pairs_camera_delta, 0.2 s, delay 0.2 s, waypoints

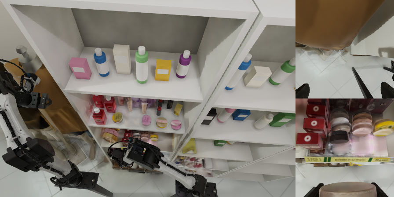R -103 363 1151, 13 -6 99, 99 2 -13, 61. L -508 13 770, 4 11 99, 100 7 -5, 94. Camera 1315, 2 -57 -82

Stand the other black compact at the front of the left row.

R: position x=-3 y=-2 z=+61 rotation rx=+1.9 ry=-1.3 rz=+0.6 grip=-3 | L: position x=+0 y=+0 z=+0
